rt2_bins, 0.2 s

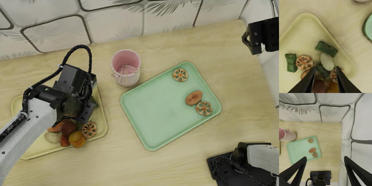R 282 -371 305, 48 -2 -88, -1 -100 2, 94. L 283 131 42, 12 -11 -99, -62 -79 1, 49. Camera 57 -3 797, 30 -8 -95, -25 -97 0

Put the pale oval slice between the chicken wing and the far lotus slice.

0 128 128 128 128 128 128 0 129 128 123 128 127 128 125
